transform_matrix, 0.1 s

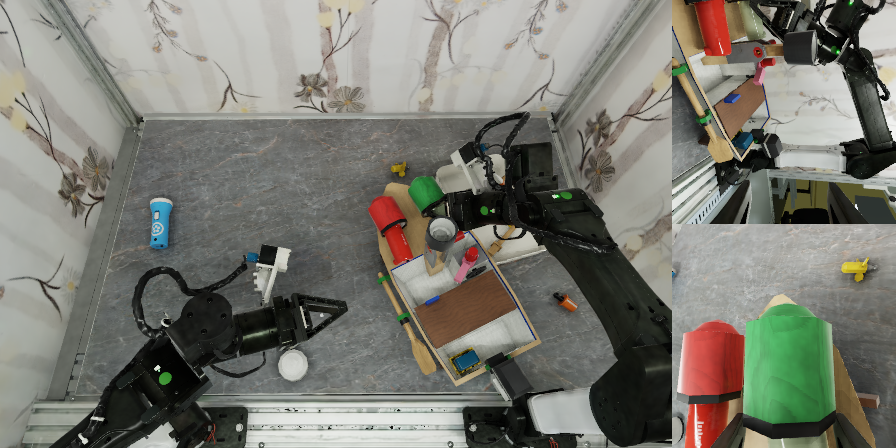R 373 -169 179, 40 57 -72, 41 -81 -41, 56. L 152 39 268, 28 -94 -18, -10 -21 97, 54. Camera 2 36 858, 45 0 -89, 0 -100 0
right matrix: 0.819 0.412 0.399 0.373 0.131 -0.812 0.569 -0.169 0.558 -0.414 -0.719 0.179; gripper: 0.056
left matrix: 0.955 -0.104 0.279 0.152 0.253 -0.211 -0.944 0.039 0.157 0.972 -0.175 0.268; gripper: 0.054

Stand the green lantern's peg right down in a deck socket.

right matrix: 0.817 0.454 0.356 0.343 0.213 -0.812 0.544 -0.178 0.536 -0.368 -0.760 0.170; gripper: 0.029
left matrix: 0.955 -0.106 0.278 0.152 0.252 -0.211 -0.944 0.039 0.159 0.972 -0.175 0.268
